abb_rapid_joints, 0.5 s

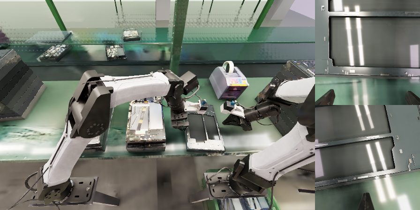R joints -32 95 51 -58 -34 -111, 238 -346 47, 16 55 -82, 97 -25 2, 0. L joints -57 134 116 -55 12 37, 255 -146 55, -2 -34 -94, -100 9 -1, 94. Camera -71 -17 557, 64 -3 -77, -3 -100 1
T_ROB_R: MoveAbsJ [-32.0,94.5,51.3,-57.7,-33.7,-111.1], vmax, fine, tool0;
T_ROB_R: g_MoveTo 0.0;
T_ROB_L: MoveAbsJ [-56.8,134.4,115.7,-55.4,12.1,36.5], vmax, fine, tool0;
T_ROB_L: g_MoveTo 94.1;

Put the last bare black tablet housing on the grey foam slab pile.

T_ROB_R: MoveAbsJ [-32.0,94.5,51.3,-58.6,-33.8,-111.2], vmax, fine, tool0;
T_ROB_L: MoveAbsJ [-56.8,134.4,115.7,-55.4,11.9,36.4], vmax, fine, tool0;
T_ROB_L: g_MoveTo 94.3;
